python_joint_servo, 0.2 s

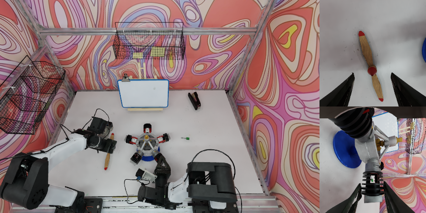R joints 85 102 29 14 78 -17, 187 -63 81, 98 3 -18, 18 -24 95, 46. L joints -17 82 45 -34 0 -2, 279 222 57, 30 -8 -95, -26 -97 0, 75. Camera -124 -58 881, 64 0 -77, -1 -100 0
right.servo_j([1.478, 1.774, 0.498, 0.237, 1.357, -0.293])
right.gripper.move(0.046)
left.servo_j([-0.292, 1.436, 0.778, -0.594, -0.002, -0.031])
left.gripper.move(0.075)

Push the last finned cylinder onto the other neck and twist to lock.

right.servo_j([1.474, 1.779, 0.501, 0.256, 1.354, -0.309])
right.gripper.move(0.000)
